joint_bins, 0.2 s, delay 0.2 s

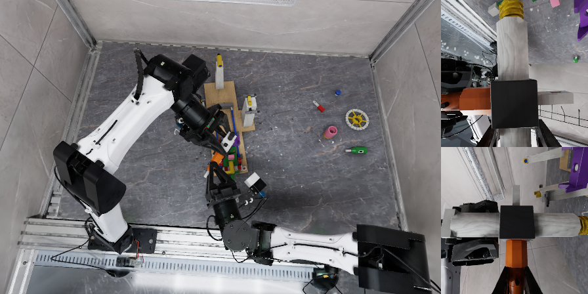R joints 85 89 35 53 64 102, 186 38 222, 94 35 -1, -8 18 -98, 15. L joints -30 110 107 -91 55 -96, 242 12 247, -43 -70 -58, 89 -43 -14, 38. Camera 23 20 829, 34 1 -94, 6 -100 1

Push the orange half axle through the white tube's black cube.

129 130 131 126 132 129 0 128 129 130 126 128 128 32
